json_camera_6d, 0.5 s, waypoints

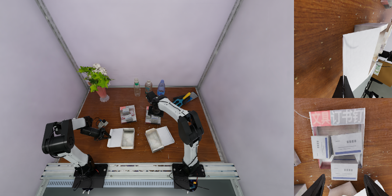R 65 130 908, 0 45 89, 99 14 -6, 66. L -276 286 855, 76 43 49, 65 -49 -58, 1. Camera 889, 0 -64 -77
{"right": {"position": [0.065, 0.130, 0.908], "rotation": [0.151, -0.883, 0.444, 0.989, 0.137, -0.064], "gripper": 0.066}, "left": {"position": [-0.276, 0.286, 0.855], "rotation": [0.009, -0.757, 0.653, 0.651, -0.492, -0.579], "gripper": 0.001}}

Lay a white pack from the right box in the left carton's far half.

{"right": {"position": [0.064, 0.136, 0.907], "rotation": [0.141, -0.875, 0.464, 0.990, 0.125, -0.065], "gripper": 0.065}, "left": {"position": [-0.276, 0.286, 0.856], "rotation": [0.008, -0.759, 0.651, 0.646, -0.492, -0.583], "gripper": 0.000}}
